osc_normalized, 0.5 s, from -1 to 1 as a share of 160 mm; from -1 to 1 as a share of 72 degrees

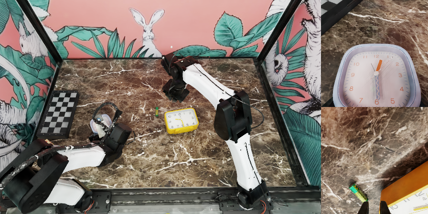R 413 -43 84, 9 13 -99, -60 -78 -15, 13. L 281 259 40, 72 42 -56, 49 -87 -2, 86. Camera -83 20 836, 52 -1 -85, -1 -100 0

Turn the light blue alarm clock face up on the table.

[0.000, 0.000, 0.000, 0.000, 0.000, 0.000, 0.73, -0.020, 0.019, -0.074, 0.017, 0.014, 0.005, -0.51]
